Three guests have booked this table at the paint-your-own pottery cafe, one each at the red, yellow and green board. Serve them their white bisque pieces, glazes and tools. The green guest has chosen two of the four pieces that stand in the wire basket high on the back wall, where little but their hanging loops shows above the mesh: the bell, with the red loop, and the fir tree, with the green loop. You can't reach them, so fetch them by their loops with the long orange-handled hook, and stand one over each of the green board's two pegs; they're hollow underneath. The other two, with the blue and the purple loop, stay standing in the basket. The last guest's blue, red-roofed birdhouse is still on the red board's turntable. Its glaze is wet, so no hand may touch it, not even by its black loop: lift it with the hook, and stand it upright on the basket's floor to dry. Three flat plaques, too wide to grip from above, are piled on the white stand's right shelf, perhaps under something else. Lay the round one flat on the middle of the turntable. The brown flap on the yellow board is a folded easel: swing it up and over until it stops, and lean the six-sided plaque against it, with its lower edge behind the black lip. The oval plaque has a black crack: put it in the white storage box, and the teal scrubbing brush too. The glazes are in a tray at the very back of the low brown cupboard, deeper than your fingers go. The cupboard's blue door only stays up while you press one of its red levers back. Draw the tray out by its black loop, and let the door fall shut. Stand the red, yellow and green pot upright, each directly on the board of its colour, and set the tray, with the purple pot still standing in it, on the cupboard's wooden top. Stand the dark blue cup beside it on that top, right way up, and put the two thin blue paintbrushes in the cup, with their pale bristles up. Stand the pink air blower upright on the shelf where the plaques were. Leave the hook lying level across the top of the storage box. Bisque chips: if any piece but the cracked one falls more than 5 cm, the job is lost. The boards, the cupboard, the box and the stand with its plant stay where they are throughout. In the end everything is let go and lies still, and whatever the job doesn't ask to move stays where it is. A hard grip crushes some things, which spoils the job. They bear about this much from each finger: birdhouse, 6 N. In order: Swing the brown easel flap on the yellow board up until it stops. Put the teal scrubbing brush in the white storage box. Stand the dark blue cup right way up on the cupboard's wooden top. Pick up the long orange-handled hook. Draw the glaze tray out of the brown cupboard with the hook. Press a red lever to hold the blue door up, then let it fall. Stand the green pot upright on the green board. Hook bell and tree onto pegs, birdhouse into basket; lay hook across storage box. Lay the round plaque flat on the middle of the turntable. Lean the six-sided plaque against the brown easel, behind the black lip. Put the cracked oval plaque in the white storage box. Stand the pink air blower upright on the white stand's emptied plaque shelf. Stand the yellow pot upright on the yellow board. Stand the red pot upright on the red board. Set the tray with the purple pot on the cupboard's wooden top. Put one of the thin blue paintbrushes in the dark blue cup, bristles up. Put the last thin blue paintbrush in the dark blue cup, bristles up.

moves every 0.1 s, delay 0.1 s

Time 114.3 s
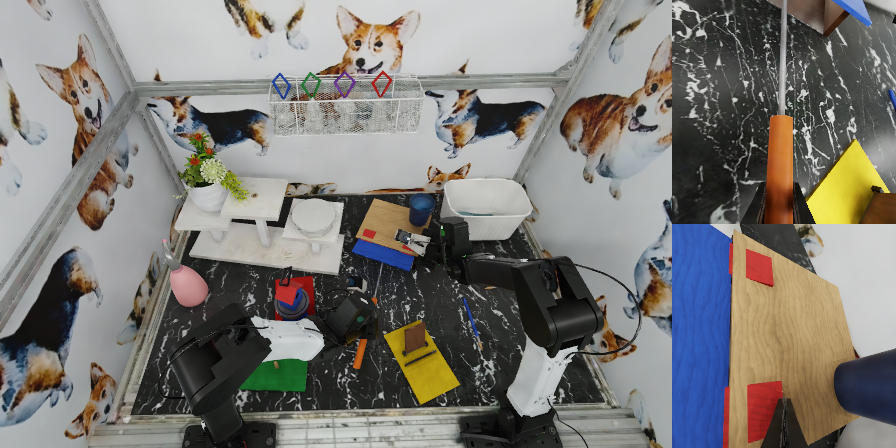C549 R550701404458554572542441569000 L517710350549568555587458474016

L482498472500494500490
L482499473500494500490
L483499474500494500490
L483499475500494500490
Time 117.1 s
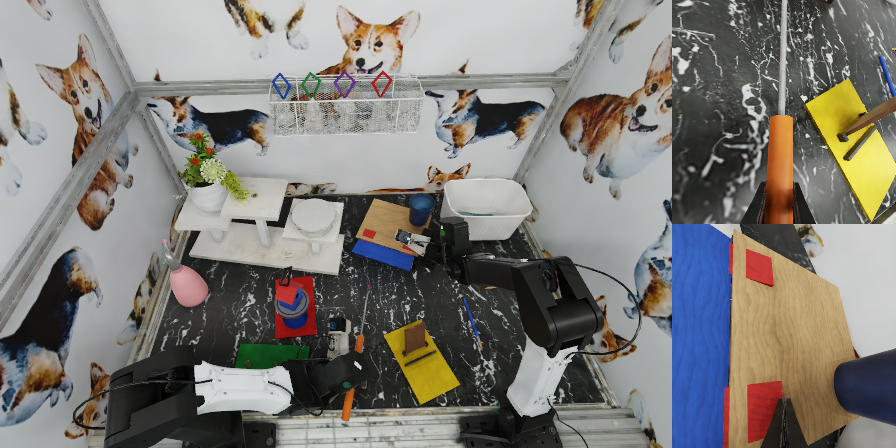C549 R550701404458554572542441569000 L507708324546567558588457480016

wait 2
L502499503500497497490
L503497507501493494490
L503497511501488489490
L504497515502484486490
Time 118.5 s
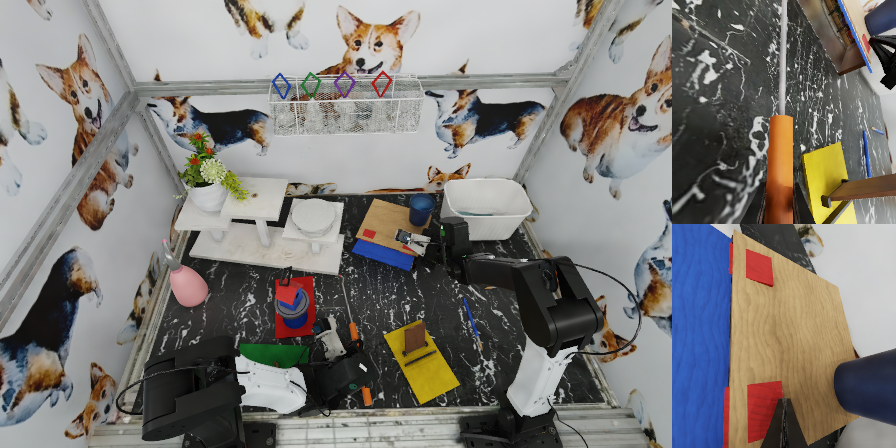C549 R550701404458554572542441569000 L508709333536553576572432513016

L504497512502488488490
L505499512502488489490
L505501511502490491490
L505501510502491492490
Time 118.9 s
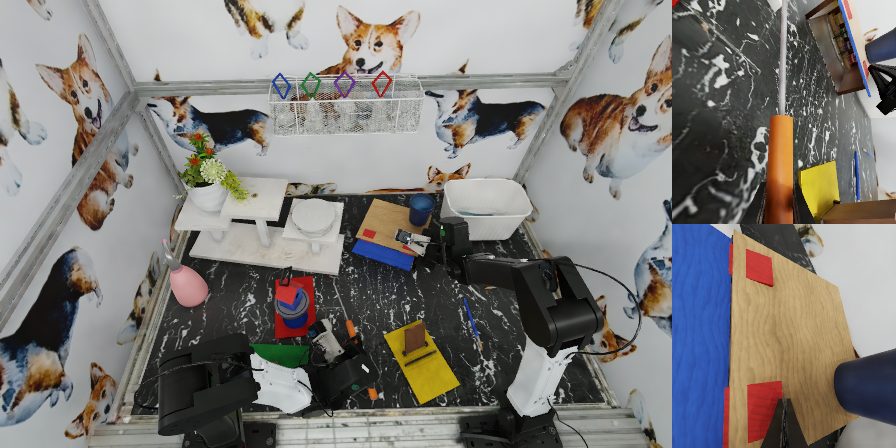C549 R550701404458554572542441569000 L507710335532550581564426520016

L504501508502492493490
L505500507501494494490
L506498506501496495490
L506497505501498496490
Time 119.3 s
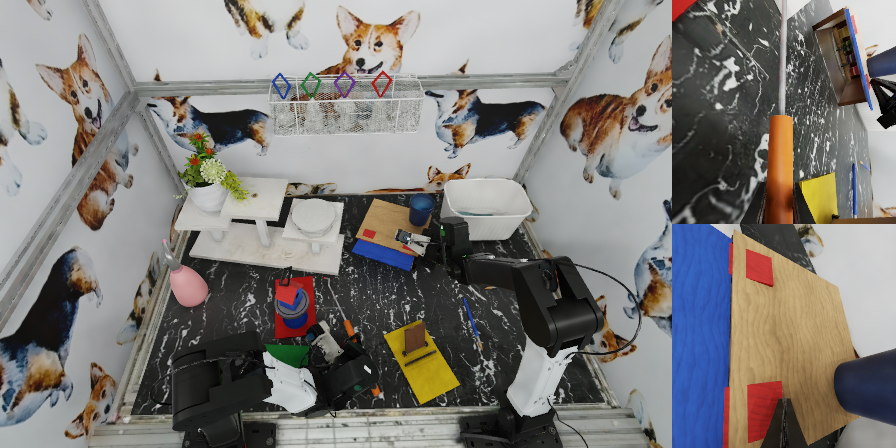C549 R550701404458554572542441569000 L507712336528548583559423524016

L506498504501499497490
L505499504
L505499504
L504499503
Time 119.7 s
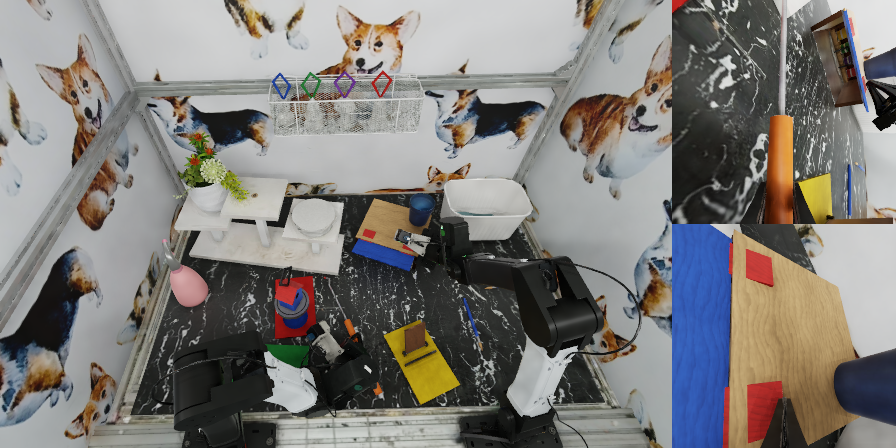C549 R550701404458554572542441569000 L508711337529547583557422524016

L504498502
L502499501
hold
hold
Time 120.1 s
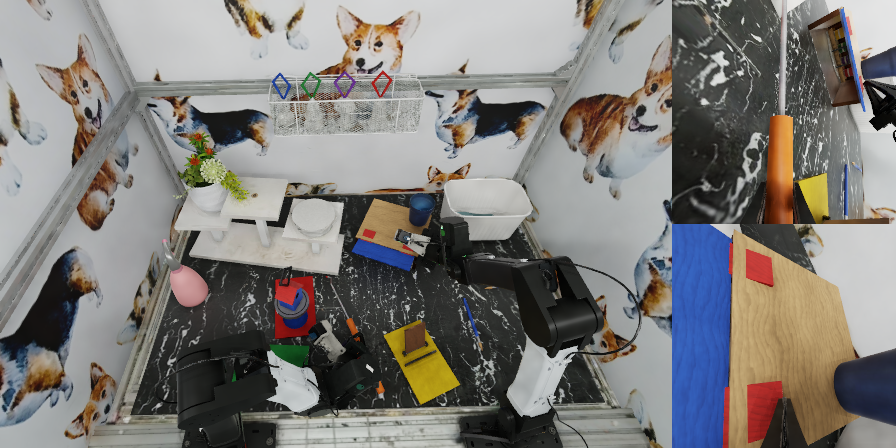C549 R550701404458554572542441569000 L509711337529546584556421524016

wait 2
L508498498501505501490
L516496496501510500490
L527495497501518500490
L536495497500524500490
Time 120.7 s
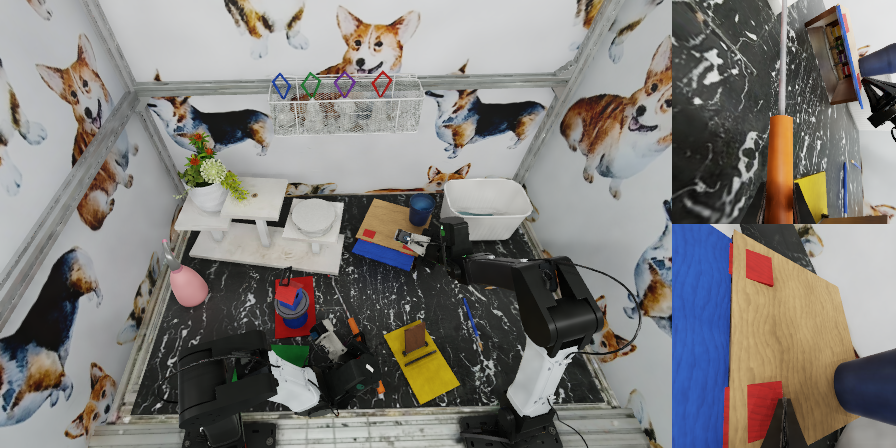C549 R550701404458554572542441569000 L510710337532545583557421521016

L539499501498528501490
L540502504497530501490
L536504507496529502490
L532505507495528502490
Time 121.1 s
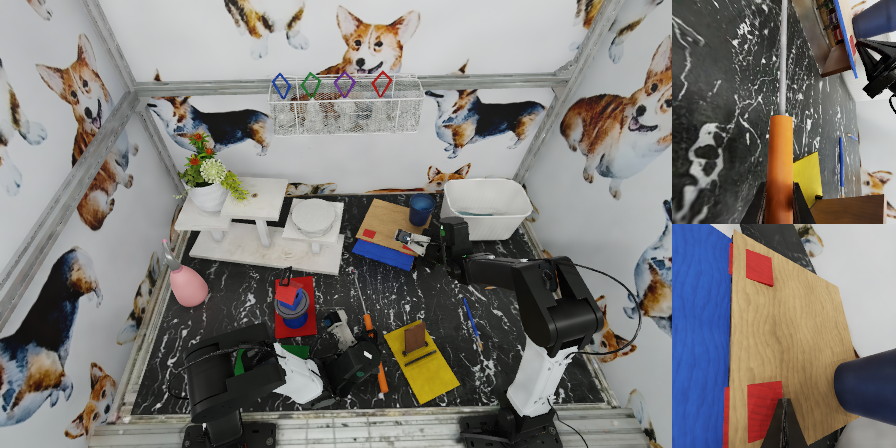C549 R550701404458554572542441569000 L519711340547548574561422511016

L528501514497522501490
L524499520498516500490
L522499524499512500490
L520501526499510501490
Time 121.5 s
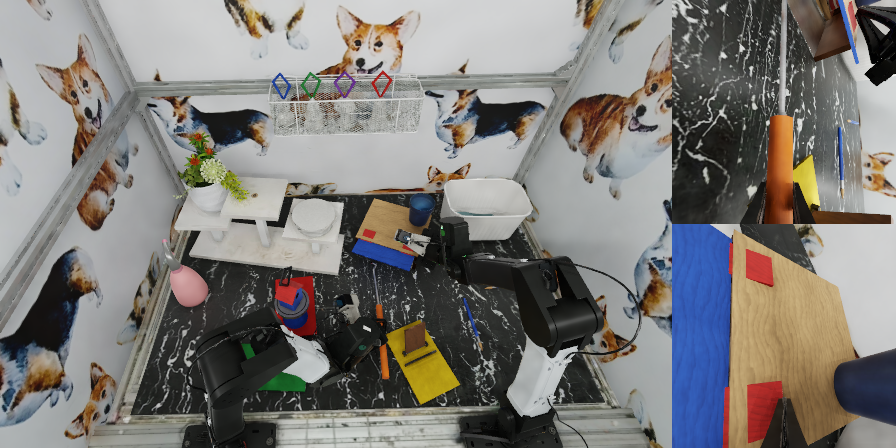C549 R550701404458554572542441569000 L525711348557550565563422505016

L519502527499509501490
L518503528498508501490
L517503527498508501490
L517503528498507501490
